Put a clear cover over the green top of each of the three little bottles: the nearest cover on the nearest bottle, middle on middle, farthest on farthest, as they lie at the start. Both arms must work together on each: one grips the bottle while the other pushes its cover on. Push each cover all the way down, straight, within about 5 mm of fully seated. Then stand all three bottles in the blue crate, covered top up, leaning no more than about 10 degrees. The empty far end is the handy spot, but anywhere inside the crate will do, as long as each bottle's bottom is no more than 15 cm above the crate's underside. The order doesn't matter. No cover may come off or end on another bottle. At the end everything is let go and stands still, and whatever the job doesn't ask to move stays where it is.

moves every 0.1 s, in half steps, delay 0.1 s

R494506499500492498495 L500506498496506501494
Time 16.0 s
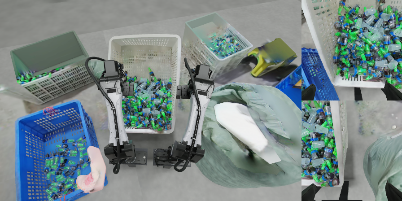C560 R551675363502590544600500495092 L464672367500587549600502496092

R486514499503484497495 L500512498492514500494
R476524496504472493492 L502524499487526501491
R468526496509462490494 L504528501485536501494
R458528496511452490491 L506534501485544501492
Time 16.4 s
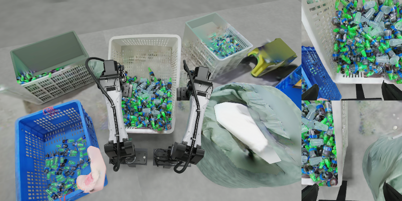C560 R550679363501590544600498501084 L464675366502590543599502490082

R452530494511448490494 L508540502486548499494
R450532494509444488492 L510546500486550499491
R450534496509444488494 L511554498484552498493
R450534496509444488491 L511558498484554498491
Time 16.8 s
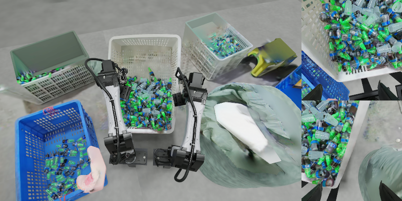C560 R545685362496588547597492525074 L464681366510594533595501470072

R450534494509444488494 L511560498484554498494
R450534494511442490492 L511558497484552498492
R452534494511442490495 L509558496484552496494
R450534494511442490492 L509556496484552496491
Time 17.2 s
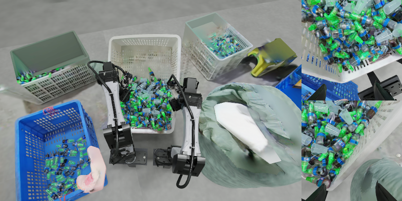C560 R538693361488587547584484551063 L465692366516597518583497445060

R448534493511442488494 L507556496483552496494
R448534493511442488492 L507554496483550496491
R450534494511444490494 L507554496483550496494
R450536494511444490493 L507554496483552496493
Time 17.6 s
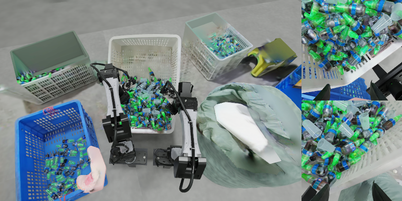C560 R531700360481587546567477571053 L465701366520598504568489428049

R450536492511444490495 L505554495483552496495
R449534492511442490500 L506554493482552498500
R450534492513442491500 L506552491482552498500
R452534492513444491500 L506550491480552497500
